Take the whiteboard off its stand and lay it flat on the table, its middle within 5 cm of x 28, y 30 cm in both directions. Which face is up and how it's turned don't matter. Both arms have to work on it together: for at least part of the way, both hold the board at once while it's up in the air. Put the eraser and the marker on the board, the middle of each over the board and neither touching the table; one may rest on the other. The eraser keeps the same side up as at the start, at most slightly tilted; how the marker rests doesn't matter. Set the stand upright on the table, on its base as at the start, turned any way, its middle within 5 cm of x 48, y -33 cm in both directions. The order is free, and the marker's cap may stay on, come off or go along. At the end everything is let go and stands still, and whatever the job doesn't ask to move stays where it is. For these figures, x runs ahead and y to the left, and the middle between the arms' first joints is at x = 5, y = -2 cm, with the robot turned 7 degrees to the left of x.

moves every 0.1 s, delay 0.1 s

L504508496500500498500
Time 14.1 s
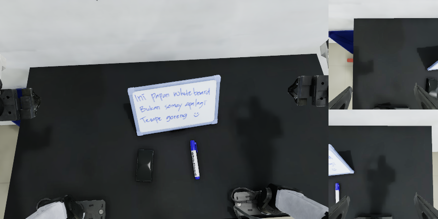C571 R588628308499589546600500502092 L410626300498588548600499505092

L508515491499501497500
L516522490502503493500
L523522492508504490500
L531522499512506485500
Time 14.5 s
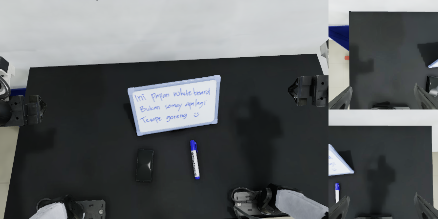C571 R588628308499589546600500502092 L412635298502588547600496503092

L536521504514507482500
L539520507515508480500
L542520507514510478500
L544519507514511477500
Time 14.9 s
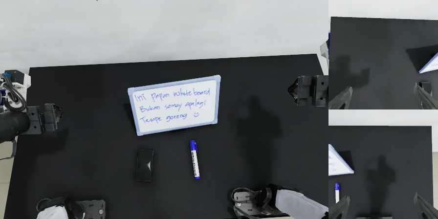C571 R588628308499589546600500502092 L420644300518579559598481496092

L545519507513512477500
L545519505511513477500
L544518504510514477500
L544518504509515477500
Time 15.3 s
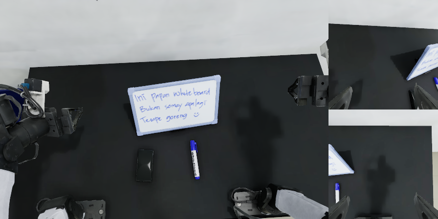C571 R588628308499589546600500502092 L431653304539564566591464481092

L545518502508516477500
L545519501506517477500
L544521500503518477500
L543522500501519478500
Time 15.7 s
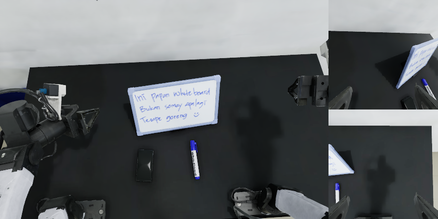C571 R588628308499589546600500502092 L442661308559547566579451463092

L542521500500520479500
L540516500502521481500
L539514500503521482500
L538509499505522483500
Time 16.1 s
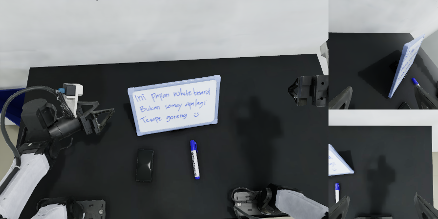C571 R588628308499589546600500502092 L453667312577530557562444445092

L537508497504523484500
L526506493500518488500
L523506491499516490500
L521501495503515491500
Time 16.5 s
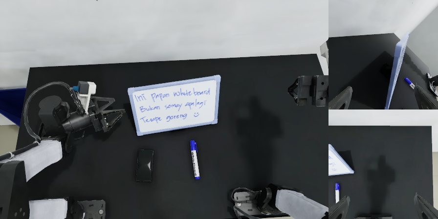C571 R588628308499589546600500502092 L461670314588516544545442432092

L521504495502515492500
L516503495498512494500
L513499497500511495500
L512494500504510496500
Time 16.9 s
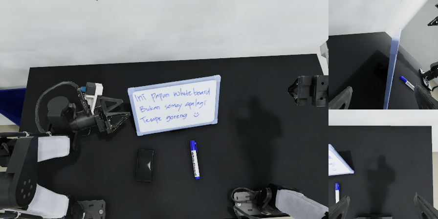C571 R588628308499589546600500502092 L465673313593510535534441427092

L513496501504510496500
L513497500503510496500
L512498501503510496500
L512498501503510496500
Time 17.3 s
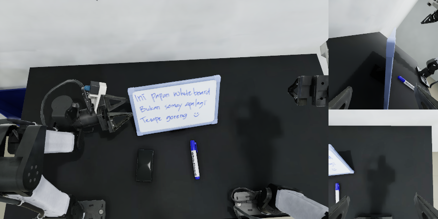C571 R588628308499589546600500502092 L468673314596505529527443422092

L509497500501508497500
L506497499500506498500
L504496499501505499500
L504496500501504499500
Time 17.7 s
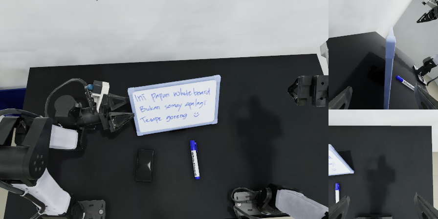C571 R588628308499589546600500502092 L470674314597503525522443421092

L504496501501504500500
L503496501501503500500
L503496500502502500500
L502496499503502500500
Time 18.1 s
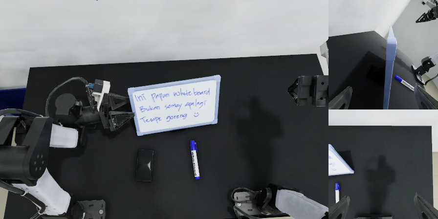C571 R588628308499589546600500502092 L470674314597503523521442421092

L501497500
L500498501
hold
hold
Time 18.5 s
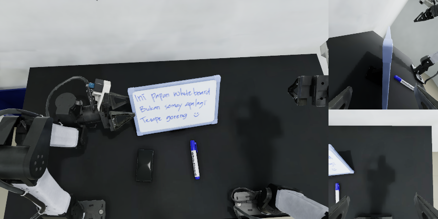C571 R588628308499589546600500502092 L471673314598503522519443420092

hold
R495504495500500502500 L512501496500502500460
R490507491500500503500 L525503493499506500460
R478510486502502509500 L521502498499502500460
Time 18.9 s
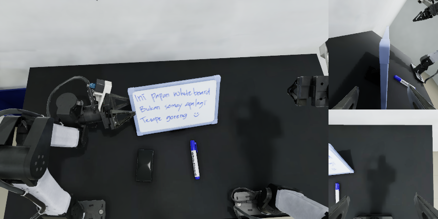C571 R588631307498590544600501502092 L474672312598502517516445418054

R467508485505503515500 L508503507498496500460
R459507485507506521500 L499503511498493500460
R455506487508509525500 L498504509497494500478
R454508486507509527500 L499502504497496500491
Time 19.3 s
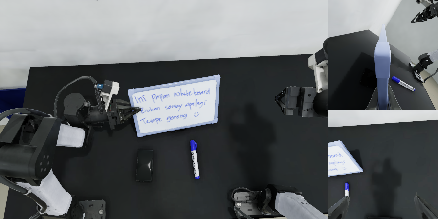C571 R578634303487585551599515499092 L477673312598502517516445418010

R454509484505509528500 L500500501498497500491
R455510483504509528500 L500499499498497500491
R455510483503509528500 L500497497498497500491
R457510484502510528500 L500498498498497500491
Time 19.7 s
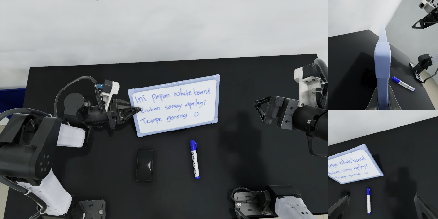C571 R563638300471574561592539497092 L477673312598502517516445418010

R458509485501511528500 L500498498498497500491
R461510486500512528500 L499490501500497500491
R466511487499514527500 L499483504503497499491
R471513488498514524500 L498473504497496498491
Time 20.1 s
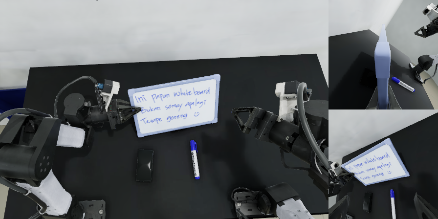C571 R547640295453558566577563499092 L477672313598503518517444419010

R474514489498514521500 L497466505490495496491
R477516491498514519500 L493464504484493493491
R479515492499515518500 L489469504480492491491
R481512496501517520500 L485479503475491490491
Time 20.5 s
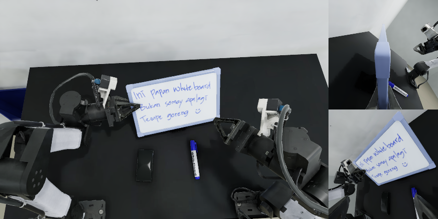C571 R534645290444547568562578497092 L477664313598501520516435426010

R482510499502519521500 L482485501472490490491
R483511500502520521500 L480486500471490489491
R483512500502520521500 L480485499471489489491
R483521499501519516500 L480485499472489489491
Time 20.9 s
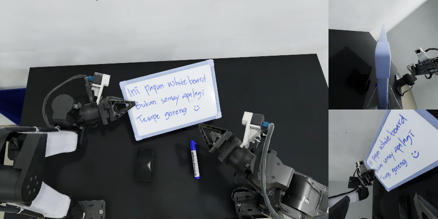C571 R523646287441529575540592497092 L472661313596499527514417447010

R485528498500517511500 L481485498473489489491
R487527500501516508500 L481485499474490489491
R489523502502515508500 L481486498473490489491
R490512507504515511500 L481485498474489489491
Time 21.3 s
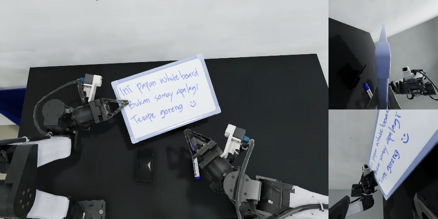C571 R513654285446519582526596495092 L468658312594499534509405471010

R490504510504515515500 L481484497476489489491
R491500515504513514500 L484486498479490490491
R491503516502511510500 L487491499482492492491
R494504515501508506500 L490495500486493494491
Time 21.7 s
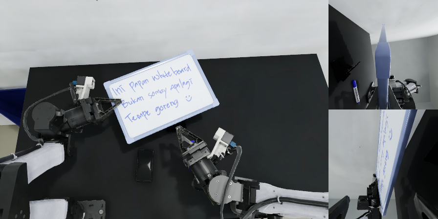C571 R507654289453506588509600497092 L464655310592500540503400492010

R494500514501505505500 L491497500491494496491
R495493515501504506500 L493497501494494497491
R493492514501503505500 L493498501496495498491
R491490512501501505500 L494498501497495498491
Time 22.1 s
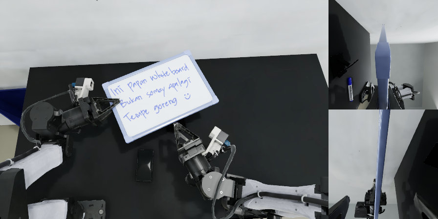C571 R507656293457505590506600498092 L463655311591501541501400500010

R491490511501500505500 L494497500498495498491
R491490510501500505500 L494498500498495498491
R490490510501499505500 L495497501499496499491
R490491508501499504500 L497498501
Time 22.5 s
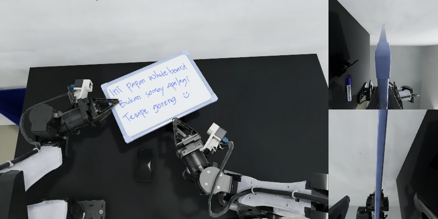C571 R505656295457503590504600498092 L462654310590500544500400502010

R492491506501499504500 L498499501
R493491504501500503500
R495491503501500503500
R495491503501500503500
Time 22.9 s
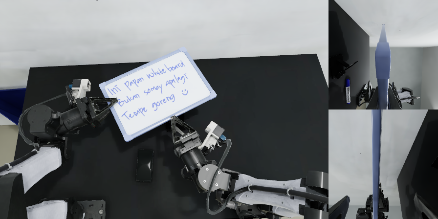C571 R504656296457503590503600498092 L462654311589500545499400501010

R496492503
R496492503
R497494503
R498496502
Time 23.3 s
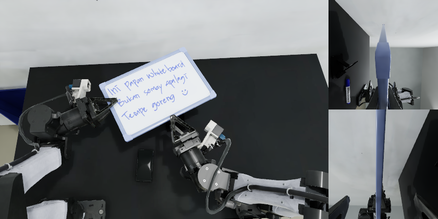C571 R504654297457501590501600499092 L462654311589500545499400502010

R499498501
hold
hold
hold
R495497514499500502460
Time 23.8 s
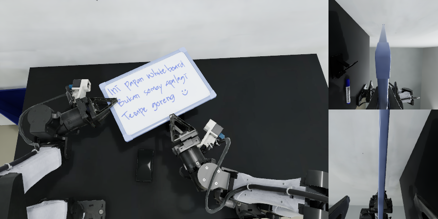C571 R503654297457501590500600499092 L462654311589500545499400502010

R491495528498500503460
R489498521497498503460
R489503506496495502460
R492505497497495501460
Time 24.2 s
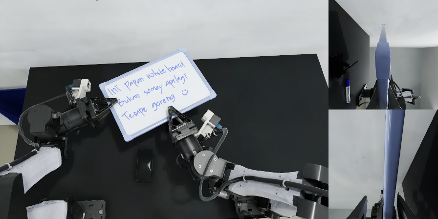C571 R501652304457501590498600498021 L462654311589500545499400502010

R495504498498497501479
R496499498499497502491
R496499497499497502491
R496499497499497502491
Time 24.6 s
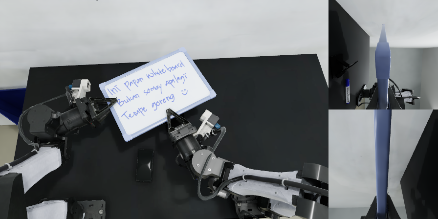C571 R501654304457503590499600496010 L461654311589500545499400503010

R496499497499497502491
R496499497499497501491
R496499497
R495498502499497502491 L495492497503498501491
R495497508499498503491 L490484495506496502491
R482497511498491505491 L480480493505490504491
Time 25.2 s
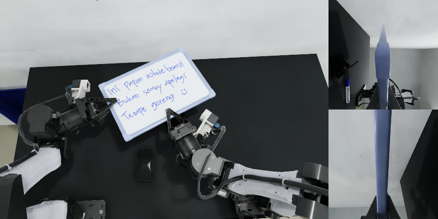C571 R500653305455503589498600496010 L460653310588501548500400503010

R473500514495485506491 L473480492504486505491
R470503515494482507491 L472485492501484506491
R471505513493483507491 L476490494499486506491
R474506510493485506491 L480493496499488506491
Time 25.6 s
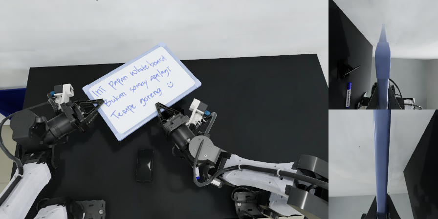C571 R491653309439503579493599491010 L450651308578509562505400508010

R483503506495490504491 L488492498501493504491
R486500505497492504491 L491490500502495504491
R486498505498493504491 L491490500502495504491
R485497505498493504491 L491489500502495504491
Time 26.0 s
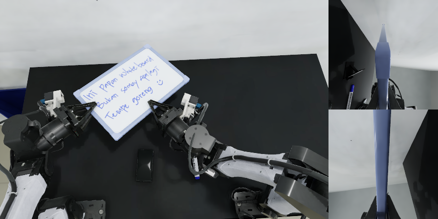C571 R486656312432506573491598484010 L446652306571515569507401515010

R487494505500494504491 L492487501503496504491
R488492505500494504491 L493486502504497504491
R488493504500494504491 L494487502503497504491
R488492504500494504491 L494487502503497504491
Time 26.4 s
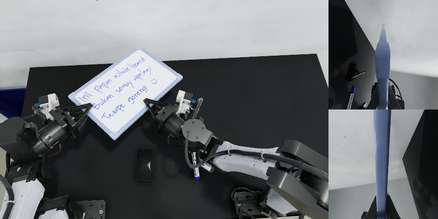C571 R483656313427506568490598481010 L444652306566518573508402517010

R489492503500495504491 L494488502503498504491
R492491502501496503491 L496488502504499503491
R494491500501498503491 L499489502504500503491
R495491499502498503491 L500489502504501502491
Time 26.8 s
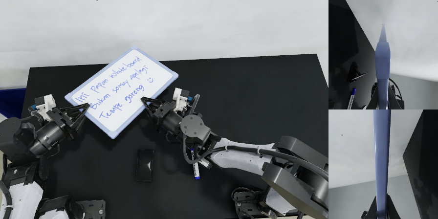C571 R481656314425506566490597480010 L442651305564520574508402519010

R496492500502499502491 L500489503504501502491
R496492500502499502491 L500490503504501502491
R496492500502499502491 L500490503504501502491
R497493500 L500491502504501502491
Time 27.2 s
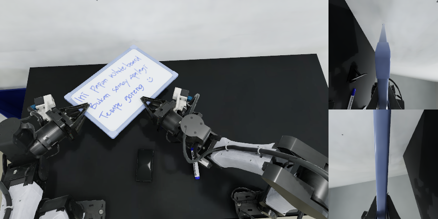C571 R481655315425505566490598481010 L442650306564519575509402518010

R498495500 L500493502503501502491
R499497500 L501496501502501501491
L501498500
hold
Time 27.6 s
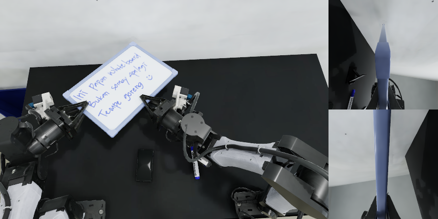C571 R481654315425503566489598482010 L442649306564519575509402516010

hold
L501499500501501501540
L500499500501501501540
L493497497500498500532
R502500503 L485497494499496498508
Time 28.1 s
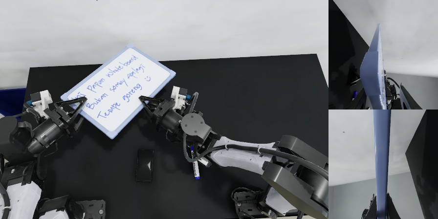C571 R480654314423503563487597479010 L442647306564517575514402511052

R503500503501503499491 L475492488499494498500
R503501503501503499491 L470488483500494499500
R502501502501502499491 L484483483500501501500
R502501503501502499491 L500479485501509504500
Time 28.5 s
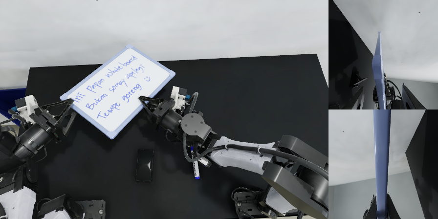C571 R480654314423503564487597479010 L432644302558518580514402513055

R502501502 L511483489501513510500
R502501502 L512490492502513515500
L510496495503512519500
L510499497503511522500
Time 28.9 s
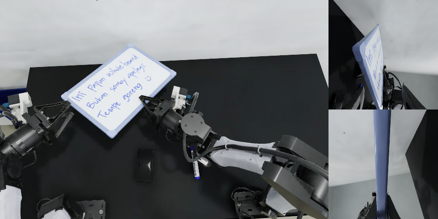C571 R480654314424503565488597480010 L436639299566526571527404511055

L508500499503509524500
L505502499503508525500
L503503499501506525500
L502505500500506525500
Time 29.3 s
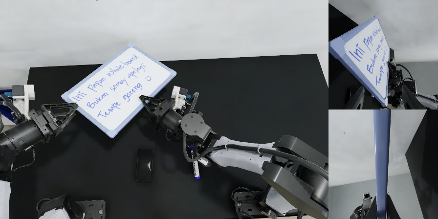C571 R480654315424504565488597480010 L440635298567539564550413500055

L502505500500505525500
L501506500499505525500
L500506499498504525500
L499506500497503525500
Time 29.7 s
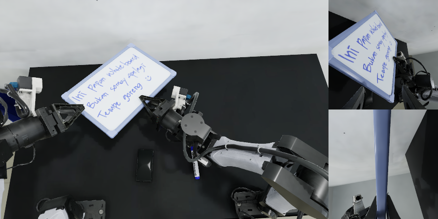C571 R480654315424504565488597480010 L443633297562552559570429489055

L498506499497503525500
L498506499497502524500
R495504499501498498491 L497506500497502525500
R490507498501495497491 L496506499497501525500
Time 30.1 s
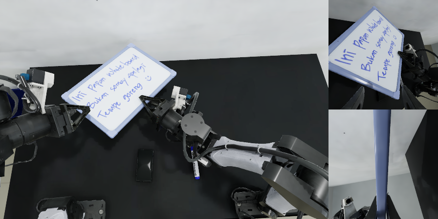C571 R480655315424504565488597480010 L446631296553565554583449479055

R478513493502487494491 L495507500497501525500
R468513488503480493491 L494506500498500525500
R462514484504475491491 L493506500498500526500
R461515482505473491491 L492505500498500526500
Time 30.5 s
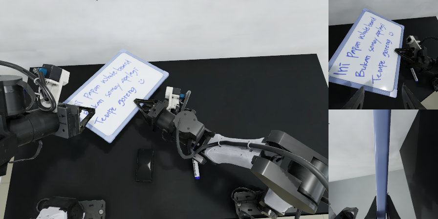C571 R472661313416511554499598480010 L449629296541575552591471469055

R461514481506473492491 L486507500498497525500
R462513482506474492491 L481509500498494523500
R463513483505474492491 L478510499497492519500
R464513482506473492491 L477510499497491515500
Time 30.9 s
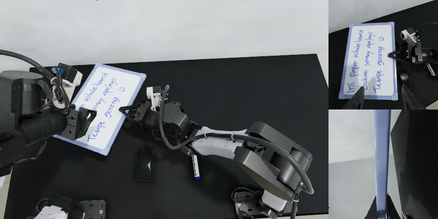C571 R460669309407520532515597483010 L448630295526582551593492465055

R464513480506472493491 L482509500497491509500
R465515479506472493491 L487507499497492506500
R470517479505474494491 L491507498497493503500
R476516482505478495491 L493507498496494502500
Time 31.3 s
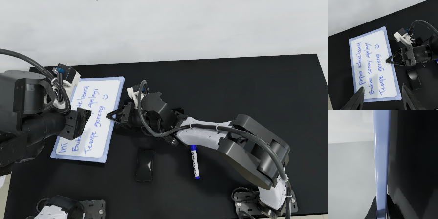C571 R449677306405530510529595491010 L445630296520583552594498467055

R481513483504481497491 L494507498496494502500
R487505486503486499491 L494507498496494502500
R490504486502488500491 L495505499497494501500
R491504487501489500491 L497503499498495500500
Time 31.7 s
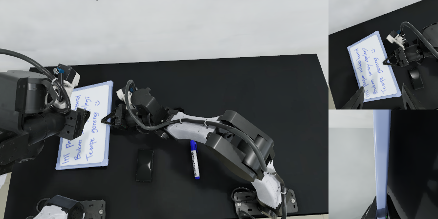C571 R445682304406534499534594497010 L444631296517584551595500469055

R491507487501490500491 L499502499499497499500
R492508487500491500491
R493507487500492499491 L500502499
R493505488499492499491
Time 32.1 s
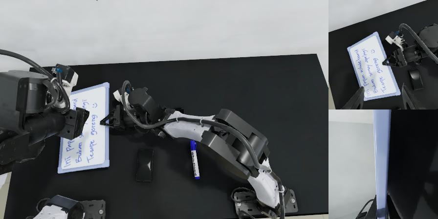C571 R443685303407535495535594500010 L443631295515585551596499472055

R493504488500492500491
R493504488500492500491
R494503488499493500491
R496502488499494500491
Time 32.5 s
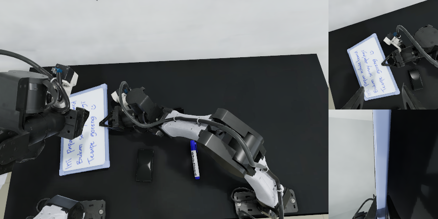C571 R442686303407536493536593502010 L443631295515585551596499472055

R497502488498495500491
R497502489498495500491
R497502489498495500491
R497502489498495500491
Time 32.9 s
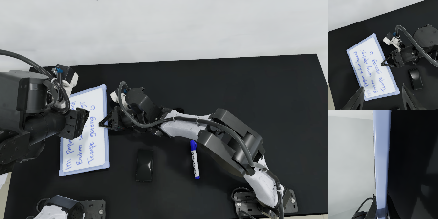C571 R442686302407536492535593503010 L443632295515585550596499472055

R498501491498496500491
R499501493499497499491
R500501497
hold
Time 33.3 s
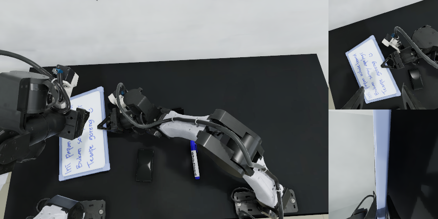C571 R441686300407536488535593504010 L443632295515585550596499472055

hold
hold
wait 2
R497497501500500500540
R494492501501500500540
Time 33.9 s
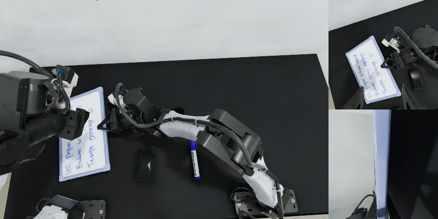C571 R441686300408536487536593503023 L443632295515585551596499472055

R493493502502500497540
R493496502503501495540
R493500503505501493535
R494504504506502491515
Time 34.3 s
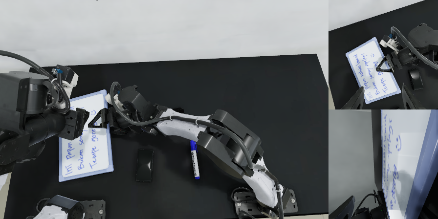C571 R439685298410541485542591502089 L443632295515585551596499472055

R495506506507503490500
R497509507507503490500
R505511509507503490500
R512513511506504489500
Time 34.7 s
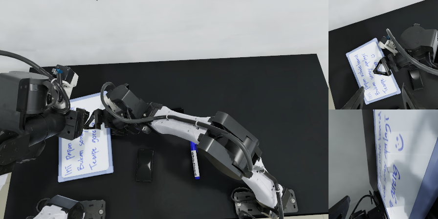C571 R439687298416552485552585503091 L443632295515585551596499472055

R518507514506504490500
R520497517508504492500
R519477520510503494500
R517459521512502495500
